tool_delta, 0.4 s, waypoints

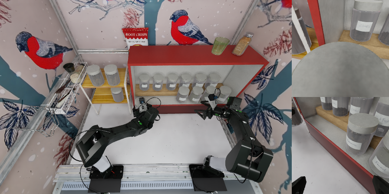R 352 641 459, -69 39 61, 67 1 75, 91. L -35 665 484, -24 25 94, 97 -2 26, 80. Camera 883, 0 76 65, 100 0 0

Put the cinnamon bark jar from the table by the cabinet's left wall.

R500500500500500500501 L527542523503498506493
